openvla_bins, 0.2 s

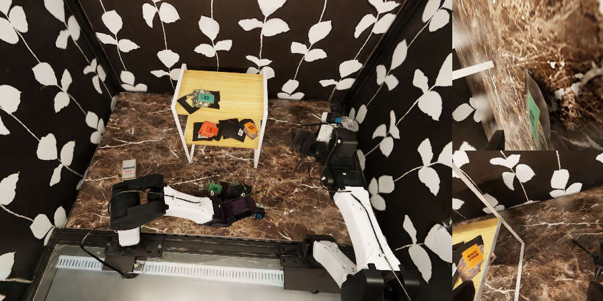R 267 -54 777, -18 -54 82, 93 19 33, 94. L 49 162 889, 28 -27 92, -28 89 35, 34. Camera 890, 1 -52 -85

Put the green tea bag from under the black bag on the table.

128 128 128 128 128 128 255 128 128 128 128 128 128 94
